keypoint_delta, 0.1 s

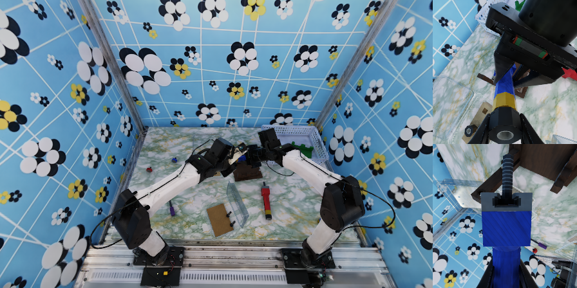R 110 713 499, -67 67 30, 18 55 -82, 26. L 66 671 457, 48 68 56, 54 27 -79, 28. Camera 896, 0 77 64, 100 0 0

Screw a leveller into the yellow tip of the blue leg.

R499500500507519475498490517 L501501501485492522515508477
